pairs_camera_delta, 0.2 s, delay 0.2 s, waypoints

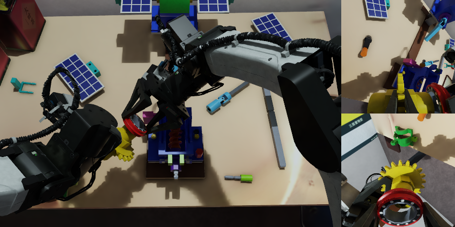R -66 16 680, -75 60 27, 62 50 60, 61. L -133 39 685, 15 -24 96, 75 -60 -27, 10. Camera 856, -1 -41 -91

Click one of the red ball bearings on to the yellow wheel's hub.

R: position x=+1 y=+4 z=+4 rotation rx=-0.3 ry=+1.3 rz=-0.3 grip=-41 | L: position x=+0 y=+0 z=+0 rotation rx=-0.2 ry=-0.4 rz=+0.1 grip=-10
